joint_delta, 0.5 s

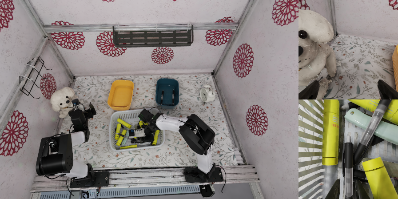R joints 48 111 67 -31 -27 -46, 206 29 25, -19 45 -87, 98 15 -13, 25. L joints 7 87 26 45 -9 -4, 395 383 130, 91 27 -30, 29 -96 1, 92. Camera -113 1 951, 55 -3 -83, -4 -100 1

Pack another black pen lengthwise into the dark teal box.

R499503505502495500502
